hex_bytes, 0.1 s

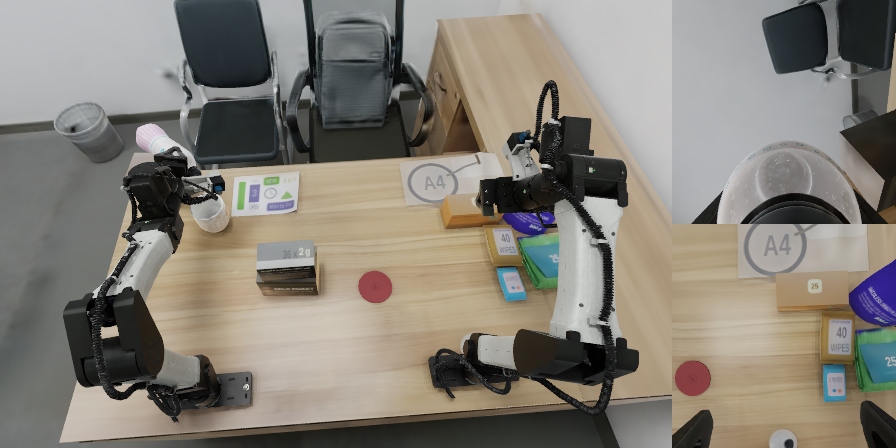R 327 602 410, -5 88 46, 100 2 7, 94. L -395 653 564, -16 25 95, -22 93 -28, 67. Camera 919, -2 86 51, 100 2 0

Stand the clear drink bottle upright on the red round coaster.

8008008008008008000008C77BB76C7768407ADB8C
